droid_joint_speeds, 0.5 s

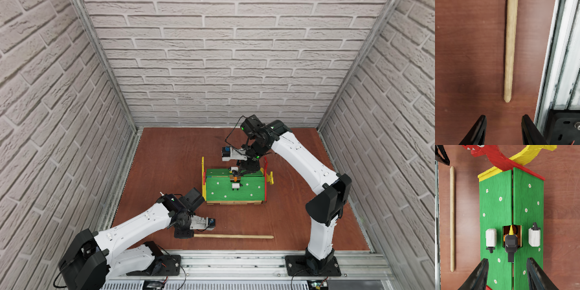R joints 35 111 117 -82 -19 -53, 308 -28 231, -2 40 -92, 100 0 -2, 45. L joints -45 64 38 -58 3 46, 116 176 73, 1 -11 -99, -100 1 -1, 37. Camera -118 65 903, 63 0 -78, 0 -100 0

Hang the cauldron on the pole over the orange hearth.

[0.00, 0.00, 0.01, -0.01, 0.00, 0.00, 0.50, 0.00, 0.00, 0.00, 0.00, -0.01, 0.00, 0.60]
